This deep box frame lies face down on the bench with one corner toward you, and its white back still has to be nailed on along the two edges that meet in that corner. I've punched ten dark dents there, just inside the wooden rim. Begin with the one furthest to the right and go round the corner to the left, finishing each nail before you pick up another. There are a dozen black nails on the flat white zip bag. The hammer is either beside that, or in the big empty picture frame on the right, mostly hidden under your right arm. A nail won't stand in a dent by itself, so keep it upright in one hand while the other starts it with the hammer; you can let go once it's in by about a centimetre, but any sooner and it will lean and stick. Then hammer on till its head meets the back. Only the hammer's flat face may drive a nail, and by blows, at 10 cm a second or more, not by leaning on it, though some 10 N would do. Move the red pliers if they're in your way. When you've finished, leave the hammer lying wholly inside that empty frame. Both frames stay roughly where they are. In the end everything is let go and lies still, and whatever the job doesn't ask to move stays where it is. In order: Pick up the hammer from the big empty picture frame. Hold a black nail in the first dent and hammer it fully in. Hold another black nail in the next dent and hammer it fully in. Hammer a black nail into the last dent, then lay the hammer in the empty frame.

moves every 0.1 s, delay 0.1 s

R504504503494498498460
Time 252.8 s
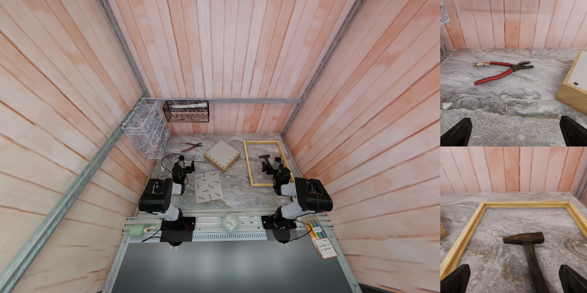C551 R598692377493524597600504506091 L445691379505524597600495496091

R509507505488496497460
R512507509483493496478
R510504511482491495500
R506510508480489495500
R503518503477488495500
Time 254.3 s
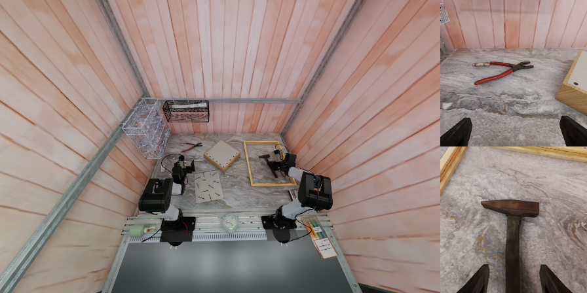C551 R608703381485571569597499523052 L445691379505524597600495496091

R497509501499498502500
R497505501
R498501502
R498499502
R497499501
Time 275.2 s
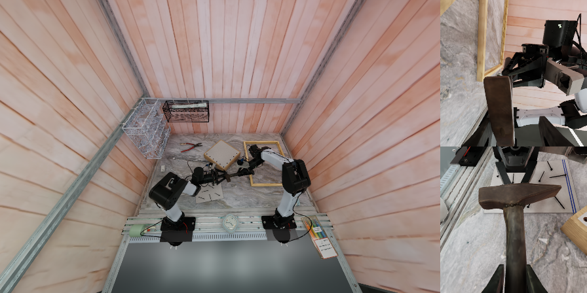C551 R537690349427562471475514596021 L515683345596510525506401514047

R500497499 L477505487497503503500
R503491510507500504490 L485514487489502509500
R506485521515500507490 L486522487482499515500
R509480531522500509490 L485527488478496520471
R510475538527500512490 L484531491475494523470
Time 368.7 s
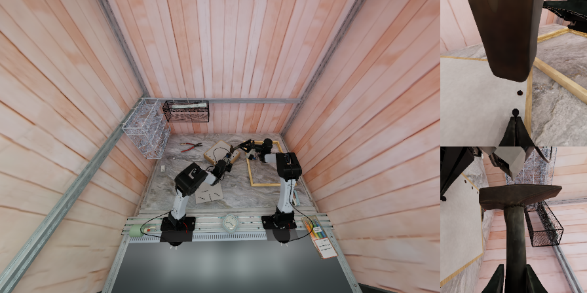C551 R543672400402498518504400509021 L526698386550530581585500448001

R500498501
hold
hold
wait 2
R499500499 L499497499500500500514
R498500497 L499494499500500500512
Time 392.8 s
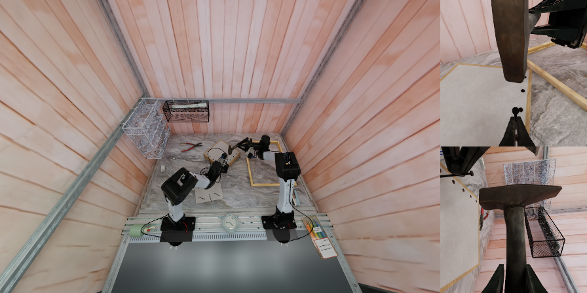C551 R538670399400499509502400509021 L519687379550526583586500448001

L500502500
L499503500
L499503500
L499503500
L499503500
L499503500
L499502500
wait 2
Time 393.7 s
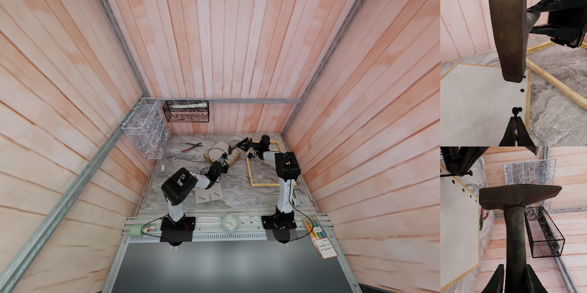C551 R538670399400499509502400509021 L519687379550526583586500448001

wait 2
R498500496 L500507500498500501499
R496500492500501499490 L500514500497500502499
R496500492 L500514500497500502499
R494497489 L500517500
R492489489 L500521500
R492485488 L500524500
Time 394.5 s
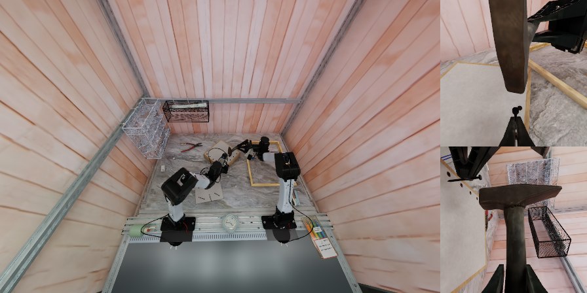C551 R538674398400501509501401512021 L519688379550527582586500448001

R494482490504501501490 L500521500
R495480490504501501490 L500518500
R495480490505501501490 L499516500
R494479489505500501490 L499518499
R493478488505500501490 L499520499
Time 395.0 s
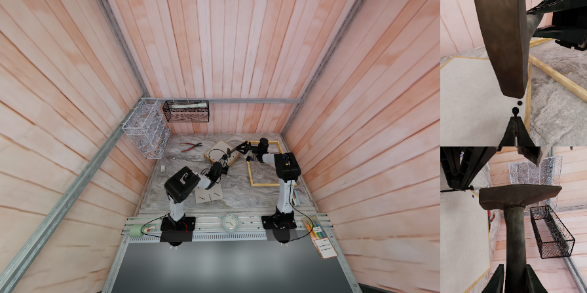C551 R536676396401501511500401514021 L519692379550529582586500448001

R494478490506500501490 L498518498
R496479492506500501490 L498516498
R498480495506500501490 L497514498
R498481495506500501490 L497513498
R498482495505500501490 L497514497
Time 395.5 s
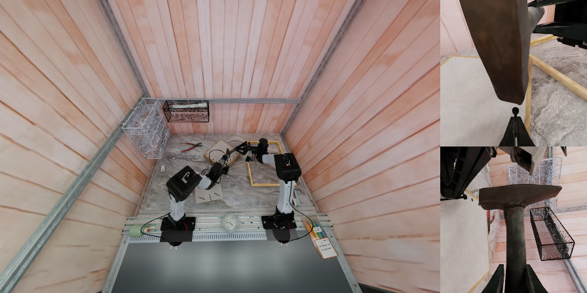C551 R535675394401501511500401514021 L520693379550528582585500448001

R498482495505500501490 L498515497
R498483495505500501490 L498514497
R498488497504500501490 L498508499
R499495498 L499503499
L499503499
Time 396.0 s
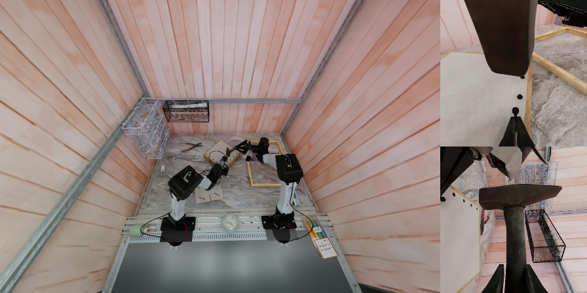C551 R535669393401500511501400509021 L519696379550528582585500448001

R500503500 L499503499
R500502501 L499503500
R500502501 L499503499
R500502501 L499503499
L499503499
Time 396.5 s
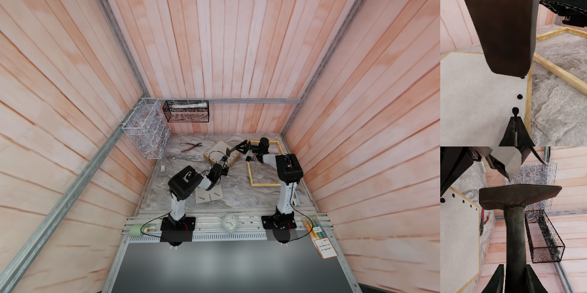C551 R535670393401500511501400509021 L519696379550528582585500448001

L499503500
L499503500
L499503500
L499503499
R501516501 L499504499
R501531502500499500490 L499506499
R501546503 L499507499
R501559502 L499508499
R501561501 L499509499
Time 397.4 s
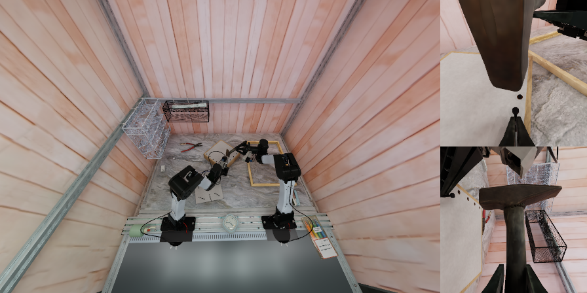C551 R534678394401500511501400508021 L519696379550527582585500448001

R502556499 L499511499
R502524498 L499509499
R502508498 L499508499
R502494498497500499490 L499506499
R502480498497500499490 L499506499
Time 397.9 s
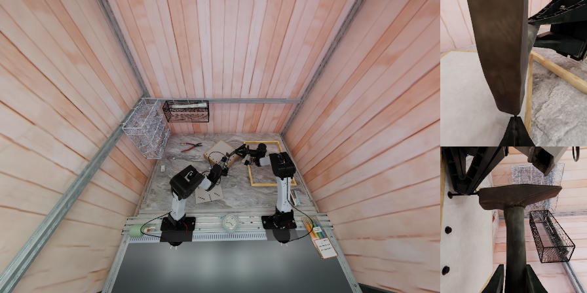C551 R534683394401498510503400507021 L519697379550527582585500448001

R502466498 L499506499
R502454497 L499506499
R502477498 L499506499
R502508500 L499506499
R501537502 L499506499
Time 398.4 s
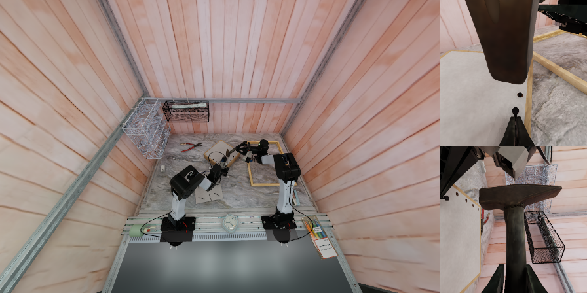C551 R534672393401498510503400506021 L519697379550527582586500448001

R501553502497500499490 L499506499
R501561501497500499490 L499506499
R502559500 L499505499
R502524499 L499505499
R502504498 L499503499
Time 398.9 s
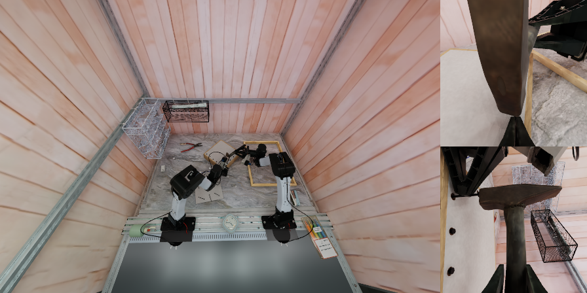C551 R534684393401497510503400507021 L519698379550528582586500448001

R502493499497500498490 L499503499
R502479499497500498490 L499502499
R502465499497500498490 L499503499
R502453498 L499503499
R502479499 L499502499
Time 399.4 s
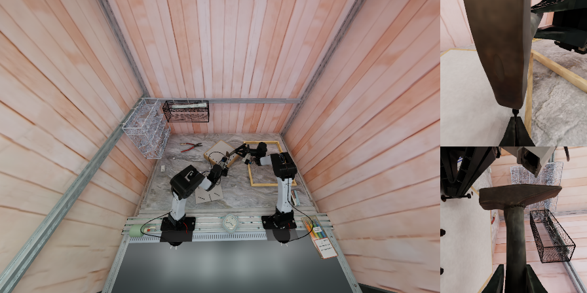C551 R534678393400498510502400509021 L519698379550528582586500448001

R501509500 L499502499
R501538502 L499503499
R501553503 L499502499
R501561502 L499502499
R502559500 L499502499
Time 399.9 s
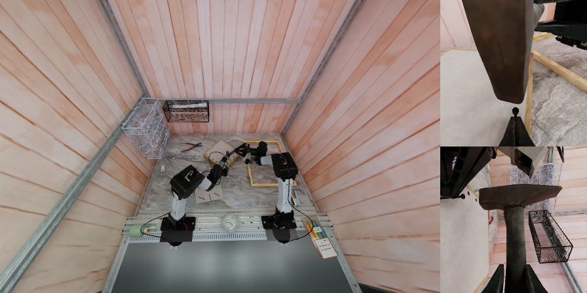C551 R534683394400499510502401510021 L519698379550528582586500448001

R502523499 L499502499
R502507499 L499502499
R502497499497500498490 L500502499
R502496499497500498490 L500502499
R502488499498500498490 L500502499
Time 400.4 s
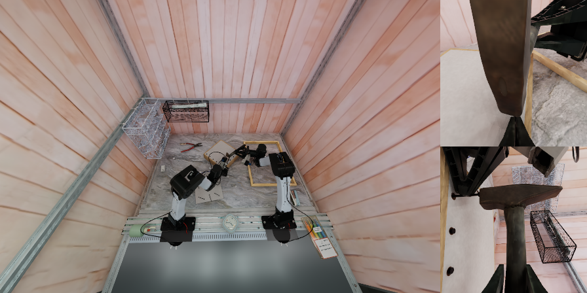C551 R534684393400498509503400508021 L519698379550528582586500448001

R502482499 L499502499
R502477498 L499502499
R502476498 L499502499
R502480499 L499502499
R502485499 L500502499
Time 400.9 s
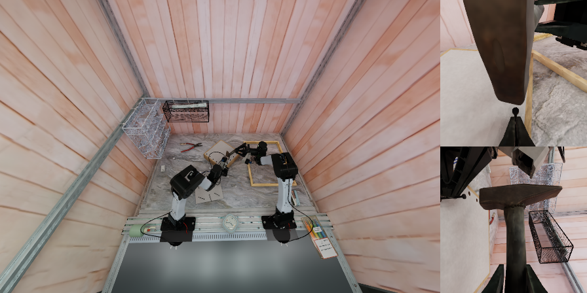C551 R534677393400499509502400508021 L519698379550528582586500448001

R502487500 L500502499
R502486500 L500502499
R502484500 L499502499
R502482500 L499502499
R502484501 L499502499
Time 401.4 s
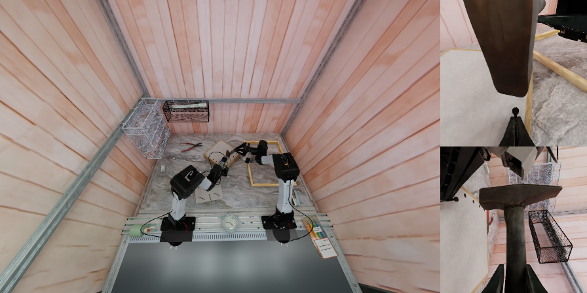C551 R534676393400499509502401511021 L519698379550528582586500448001

R502487501 L500502499
R501489501 L500502499
R501490502 L499502499
R501490502 L499502499
R501489501 L499502499
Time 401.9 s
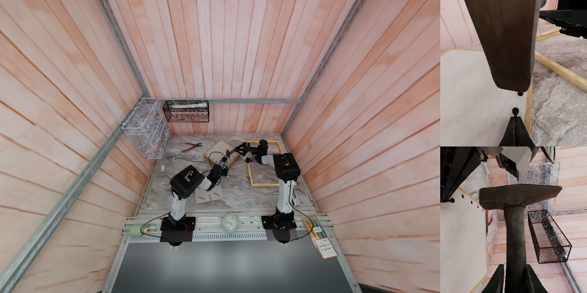C551 R534675393400499509502401511021 L519698379550528582586500448001

R501489501 L499502499
R501491502 L499502500
R501494502 L499502499
L500502499
R501503500
